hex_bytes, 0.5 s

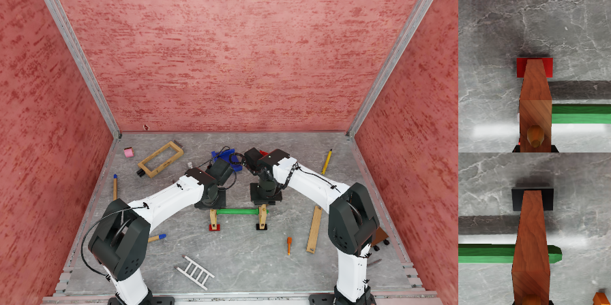R 129 785 410, 1 100 1, 100 -1 0, 16. L -50 787 412, 5 96 27, 100 -6 0, 16. Camera 885, 1 77 64, 100 -1 0

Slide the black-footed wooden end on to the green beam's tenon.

80A8117F87F4811803FFF7FF7FE800800800800FFF
